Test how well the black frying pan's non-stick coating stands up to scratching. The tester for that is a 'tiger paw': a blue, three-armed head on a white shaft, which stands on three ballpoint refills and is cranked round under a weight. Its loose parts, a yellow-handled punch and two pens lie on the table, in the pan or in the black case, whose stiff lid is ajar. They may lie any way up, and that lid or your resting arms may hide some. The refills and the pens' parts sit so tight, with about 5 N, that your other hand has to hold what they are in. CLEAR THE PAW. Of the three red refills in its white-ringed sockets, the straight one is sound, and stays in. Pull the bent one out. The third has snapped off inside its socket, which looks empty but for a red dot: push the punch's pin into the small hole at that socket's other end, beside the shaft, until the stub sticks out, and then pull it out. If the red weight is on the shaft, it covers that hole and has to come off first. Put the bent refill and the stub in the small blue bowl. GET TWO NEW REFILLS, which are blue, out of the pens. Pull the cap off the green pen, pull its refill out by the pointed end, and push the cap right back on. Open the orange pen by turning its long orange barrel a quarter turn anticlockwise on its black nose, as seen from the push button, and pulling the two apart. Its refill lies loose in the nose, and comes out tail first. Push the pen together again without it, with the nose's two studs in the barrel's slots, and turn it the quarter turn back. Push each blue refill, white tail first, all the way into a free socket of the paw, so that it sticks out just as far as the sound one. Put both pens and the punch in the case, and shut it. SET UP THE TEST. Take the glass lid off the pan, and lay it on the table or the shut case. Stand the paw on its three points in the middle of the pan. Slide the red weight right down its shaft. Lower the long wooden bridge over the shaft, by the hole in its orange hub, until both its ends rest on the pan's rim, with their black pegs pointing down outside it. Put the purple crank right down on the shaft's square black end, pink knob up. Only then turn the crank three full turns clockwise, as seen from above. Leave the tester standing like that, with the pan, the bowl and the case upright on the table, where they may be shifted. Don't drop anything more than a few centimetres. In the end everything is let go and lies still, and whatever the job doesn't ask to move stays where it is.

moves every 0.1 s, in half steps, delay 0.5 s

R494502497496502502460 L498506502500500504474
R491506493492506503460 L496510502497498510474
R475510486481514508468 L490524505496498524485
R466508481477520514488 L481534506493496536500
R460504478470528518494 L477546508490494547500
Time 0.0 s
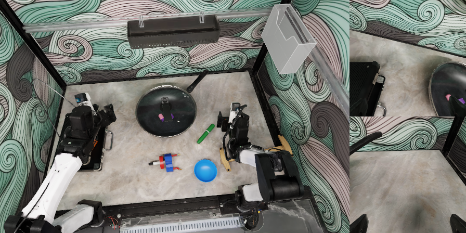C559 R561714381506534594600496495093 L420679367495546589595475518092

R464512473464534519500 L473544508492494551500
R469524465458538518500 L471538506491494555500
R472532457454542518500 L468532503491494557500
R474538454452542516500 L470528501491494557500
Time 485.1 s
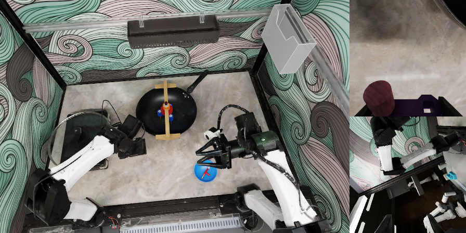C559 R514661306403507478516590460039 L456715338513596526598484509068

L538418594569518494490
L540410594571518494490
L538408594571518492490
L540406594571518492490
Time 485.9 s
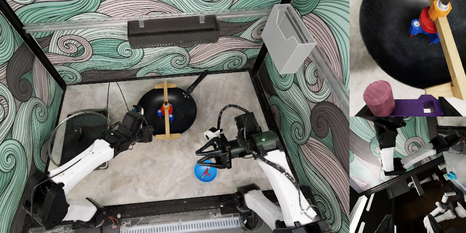C559 R514661306403507478516590460039 L464705358523574563597484483068

L532440571557514491490
L531436561553514491490
L528436553549512488490
L522442544543512490490
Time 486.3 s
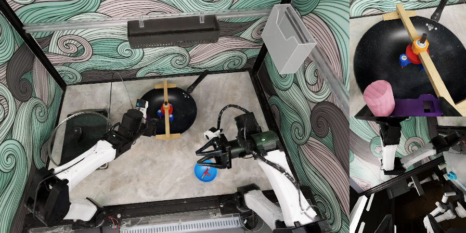C559 R514661306403507478516590460039 L469701369531554578595490469068

L519450538539510491490
L517452534535510491490
L516452527531508491490
L516456525529506492490
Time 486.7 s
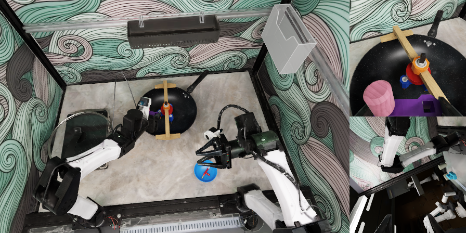C559 R514661306403507478516590460039 L471700376535541584593495463068

L514458525529506492490
L512462523527506492490
L510462519523506492490
L507460513521504494490
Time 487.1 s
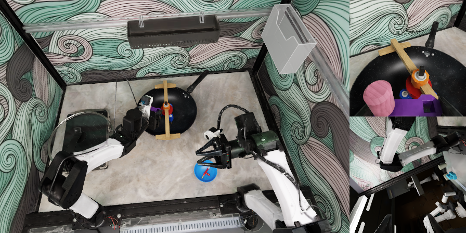C559 R514661306403507478516590460039 L473700380539533586591498460068

L507458511519504494490
L505462510517502493490
L505464508515502493490
L505470508513502493490
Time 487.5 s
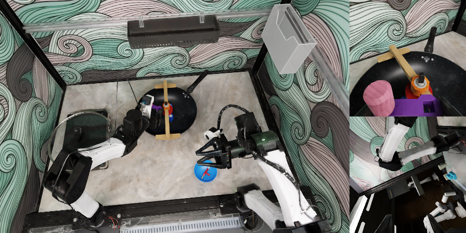C559 R514661306403507478516590460039 L474700382541528587591500458068

L503476506510502495490
L501484506506500497490
L502490502
L502496502
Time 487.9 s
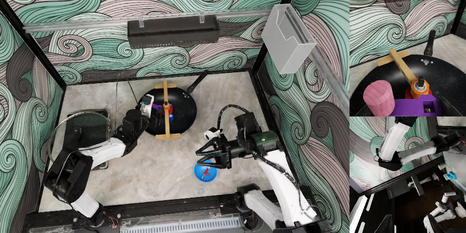C559 R514661306403507478516590460039 L474697382542524588590500457068

hold
hold
hold
hold
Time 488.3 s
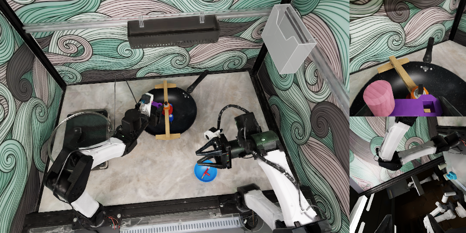C559 R514661306403507478516590460039 L475695383542520588590500457068

hold
L505494510
L510490521
L521488538
L524492546498498502490
L519500536
L516508529494496503490
L512514525494496503490
